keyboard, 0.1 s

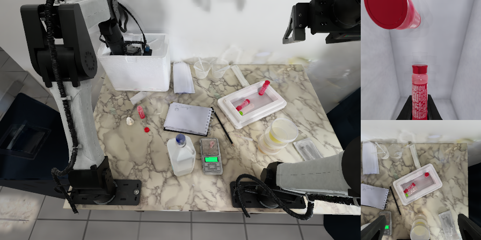R 282 248 360, 0 88 47, 100 0 0, 94. L -218 497 545, 4 100 7, -5 8 -100, 17. Camera 560, -1 86 52, 100 1 0

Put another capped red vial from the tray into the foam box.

L> z13
